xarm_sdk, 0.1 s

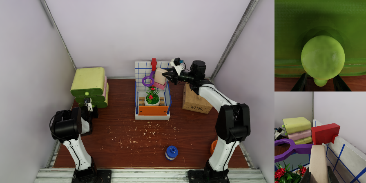R 505 -98 297, 46 87 -18, 89 -45 5, 22. L 423 387 43, 90 8 -42, 9 -100 0, 45. Camera -117 54 883, 63 2 -78, 1 -100 -1
right.set_servo_cartesian([505.0, -97.7, 297.1, 164.3, -79.5, 78.5])
right.set_gripper_position(215)
left.set_servo_cartesian([423.4, 386.5, 43.0, -179.7, -65.0, 4.7])
left.set_gripper_position(429)

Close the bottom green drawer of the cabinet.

right.set_servo_cartesian([507.4, -101.4, 275.9, 173.9, -78.5, 72.7])
right.set_gripper_position(204)
left.set_servo_cartesian([423.2, 386.3, 43.0, -179.7, -65.0, 4.7])
left.set_gripper_position(428)
